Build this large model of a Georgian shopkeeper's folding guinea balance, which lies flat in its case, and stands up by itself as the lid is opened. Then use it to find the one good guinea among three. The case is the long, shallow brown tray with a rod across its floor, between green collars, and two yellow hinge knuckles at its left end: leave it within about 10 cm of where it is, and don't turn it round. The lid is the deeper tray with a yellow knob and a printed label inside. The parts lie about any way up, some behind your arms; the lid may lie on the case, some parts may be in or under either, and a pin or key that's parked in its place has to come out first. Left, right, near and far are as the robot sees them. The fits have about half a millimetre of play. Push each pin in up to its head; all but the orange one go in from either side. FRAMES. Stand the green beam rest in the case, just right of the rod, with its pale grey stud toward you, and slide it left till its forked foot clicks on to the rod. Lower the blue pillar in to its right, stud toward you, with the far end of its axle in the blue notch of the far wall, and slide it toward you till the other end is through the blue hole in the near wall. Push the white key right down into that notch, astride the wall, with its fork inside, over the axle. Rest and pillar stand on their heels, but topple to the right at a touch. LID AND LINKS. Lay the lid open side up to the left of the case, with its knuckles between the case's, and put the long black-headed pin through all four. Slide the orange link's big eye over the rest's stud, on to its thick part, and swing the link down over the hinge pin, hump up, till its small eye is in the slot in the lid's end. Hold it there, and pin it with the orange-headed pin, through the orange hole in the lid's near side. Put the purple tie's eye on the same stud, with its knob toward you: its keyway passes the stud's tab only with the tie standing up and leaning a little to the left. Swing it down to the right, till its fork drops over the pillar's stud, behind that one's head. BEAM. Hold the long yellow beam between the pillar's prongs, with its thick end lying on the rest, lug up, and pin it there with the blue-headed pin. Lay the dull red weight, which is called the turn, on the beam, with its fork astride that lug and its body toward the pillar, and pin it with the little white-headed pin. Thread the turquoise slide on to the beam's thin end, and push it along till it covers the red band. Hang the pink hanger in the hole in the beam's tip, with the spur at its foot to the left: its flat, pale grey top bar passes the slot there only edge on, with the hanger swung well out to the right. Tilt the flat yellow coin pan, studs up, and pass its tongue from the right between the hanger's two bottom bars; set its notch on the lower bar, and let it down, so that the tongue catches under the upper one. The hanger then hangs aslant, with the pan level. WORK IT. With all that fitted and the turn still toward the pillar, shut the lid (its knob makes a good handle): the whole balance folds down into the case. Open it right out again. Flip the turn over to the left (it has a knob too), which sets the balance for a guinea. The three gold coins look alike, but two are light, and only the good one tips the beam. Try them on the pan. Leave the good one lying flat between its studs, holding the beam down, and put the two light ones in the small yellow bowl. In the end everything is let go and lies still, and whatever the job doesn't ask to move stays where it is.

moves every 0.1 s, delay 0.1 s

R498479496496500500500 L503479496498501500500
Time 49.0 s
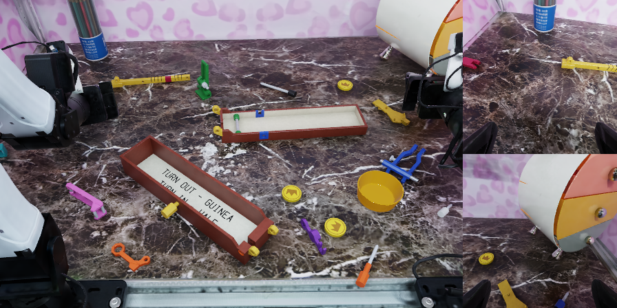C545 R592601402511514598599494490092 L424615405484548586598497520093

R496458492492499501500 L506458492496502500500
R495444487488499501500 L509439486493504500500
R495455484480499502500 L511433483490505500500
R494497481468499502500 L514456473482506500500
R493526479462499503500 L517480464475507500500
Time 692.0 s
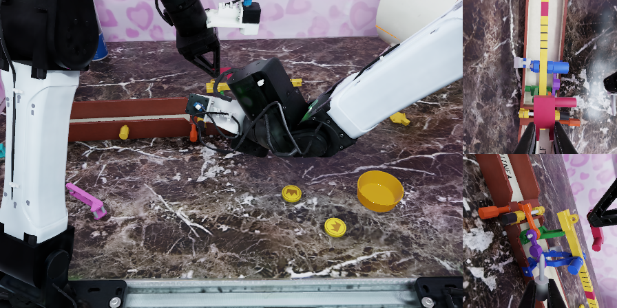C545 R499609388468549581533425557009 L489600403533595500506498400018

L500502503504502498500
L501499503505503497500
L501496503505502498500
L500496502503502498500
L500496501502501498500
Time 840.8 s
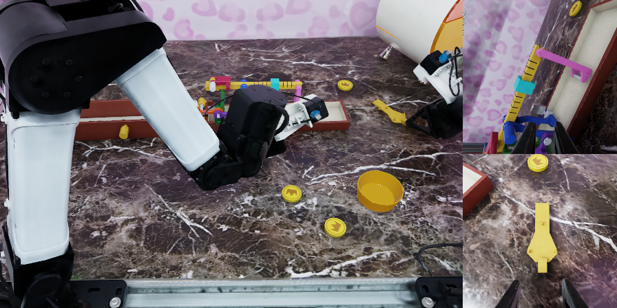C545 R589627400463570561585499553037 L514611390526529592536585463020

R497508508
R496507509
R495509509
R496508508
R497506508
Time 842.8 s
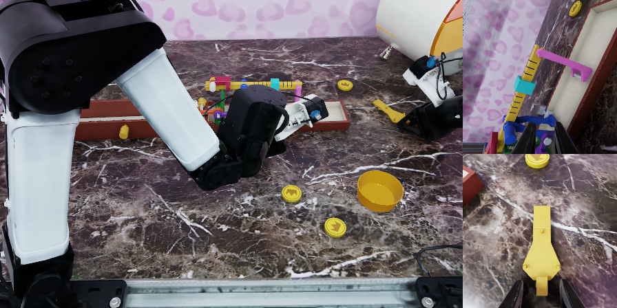C545 R587631403462570561585499553029 L514611390526529592536585463020

R500500500500500500490
R500500500500500500490
R500500500500500500490
R500500500500500500491
R500500500500500500493
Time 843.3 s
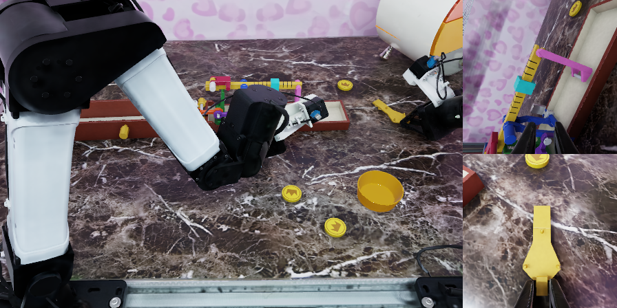C545 R587631403462570561585499553010 L514611390526529592536585463020

R500500500500500500495
R500500500500500500495
R500500500500500500495
R500500500500500500495
R500500500500500500505
hold
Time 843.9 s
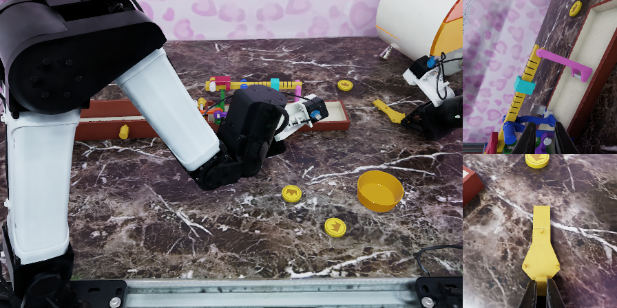C545 R587631403462570561585499553008 L514611390526529592536585463020

hold
hold
R502487499 L501502499498502506500
R503473498 L503504497496503511500
R500460496500498499500 L503505497495504516500
R497450494500495497500 L504502498495504518500
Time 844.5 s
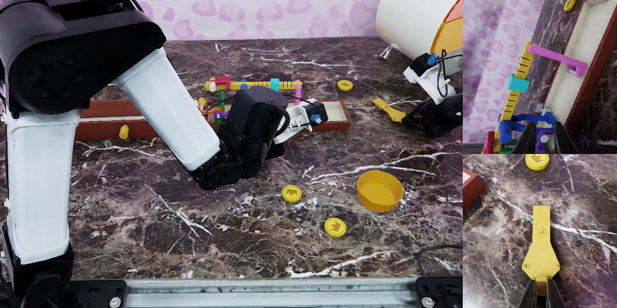C545 R587627404462570560585500553009 L513614390525534591529587459020

R495462492499495497500 L503498498496503514500
R488481490494490494500 L503498498496504515500
R480497487490486491500 L501500497495504517500
R475501489489482487500 L502501497495504519500
R475502490489481486500 L502501497494505520500
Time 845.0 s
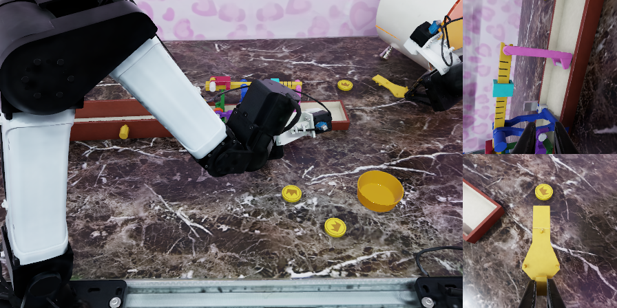C545 R582614406461574555577493563009 L514615390520544587511588453020

R478504489488481485500 L501500497496504515500
R479505487488482485500 L500498496497503510500
R480504487488482484500 L500497496499502506500
R480504487488481484500 L502494497500501503500
R481503487488481484500 L504491498
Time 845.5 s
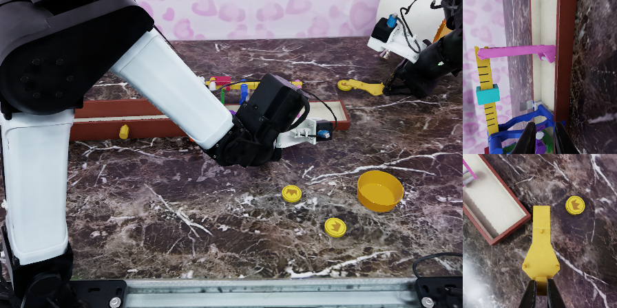C545 R571613407464585539559488580009 L513618389517550585498586449020

R482503487488481484500 L504490499
R483503485488481484500 L503490500
R483502485488481484500 L502492501
R484502485487481484500 L500496501
R485502485487481483500
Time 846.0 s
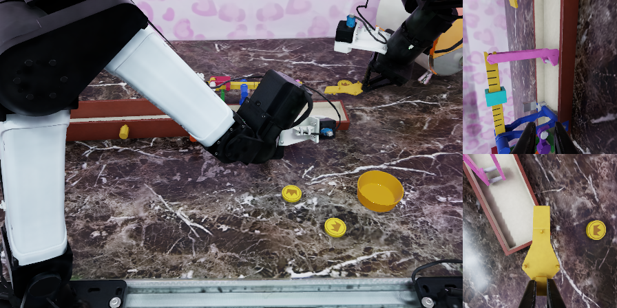C545 R561612408472593524536487592009 L514615389518550585498587450020

R493503484489486487500
R495503483489487488500
R497502483489488489500
R495501487490488489500
R497502486492490492500
